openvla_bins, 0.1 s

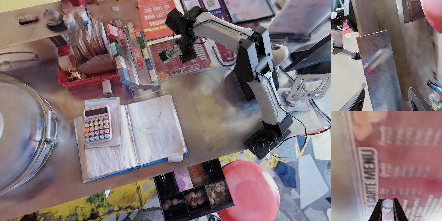R 82 -237 837, -2 28 96, -32 -91 26, 18. L 216 476 781, 9 -95 31, -21 29 93, 65. Camera 910, -1 -30 -95

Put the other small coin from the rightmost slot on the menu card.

128 128 128 127 128 128 36 128 129 128 128 128 129 152
